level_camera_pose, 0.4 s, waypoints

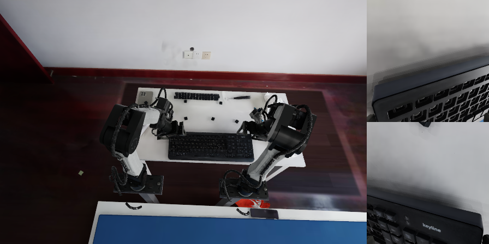R 321 900 446, -45 88 12, 89 46 -5, 94. L -30 905 445, 46 89 2, 89 -46 -2, 94. Camera 952, 1 87 50, 100 -1 0
R580725362455588512589546495094 L492726361546589502589454498094

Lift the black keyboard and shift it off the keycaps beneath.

R576727359448585512585553496094 L496727363552585505585448494094
